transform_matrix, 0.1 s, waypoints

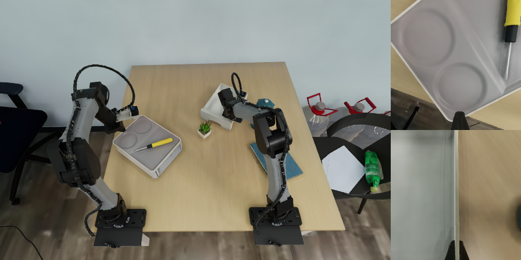R 496 -208 41, 51 -30 -81, -50 -87 0, 3. L 327 314 173, 13 -22 -97, -93 -36 -4, 0. Camera -195 -15 930, 56 2 -83, -1 -100 -3
right matrix: 0.697 -0.501 0.513 0.496 -0.404 -0.865 -0.297 -0.208 0.593 -0.001 -0.805 0.041; gripper: 0.003
left matrix: 0.341 -0.931 0.128 0.327 -0.906 -0.362 -0.221 0.314 0.252 -0.041 -0.967 0.173; gripper: 0.000

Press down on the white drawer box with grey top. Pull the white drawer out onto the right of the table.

right matrix: 0.692 -0.513 0.508 0.496 -0.401 -0.858 -0.321 -0.218 0.600 0.018 -0.799 0.039; gripper: 0.000
left matrix: 0.337 -0.934 0.120 0.327 -0.908 -0.356 -0.222 0.313 0.250 -0.034 -0.968 0.171
